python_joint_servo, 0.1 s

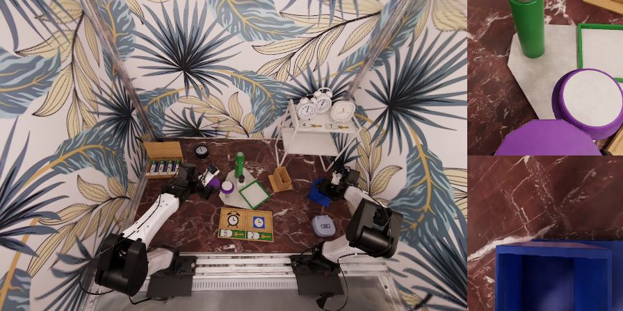R joints -28 89 48 -19 -19 12, 337 -426 62, 55 6 -83, -47 -80 -37, 51. L joints -15 71 45 -19 25 25, 312 144 152, 48 -59 -65, -78 -63 -1, 66. Camera -94 68 887, 62 -3 -79, -1 -100 3
right.servo_j([-0.489, 1.550, 0.832, -0.332, -0.332, 0.210])
right.gripper.move(0.051)
left.servo_j([-0.265, 1.243, 0.789, -0.330, 0.443, 0.433])
left.gripper.move(0.066)

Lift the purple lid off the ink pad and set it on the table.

right.gripper.move(0.037)
left.servo_j([-0.003, 1.329, 0.707, -0.324, 0.595, 0.683])
left.gripper.move(0.052)
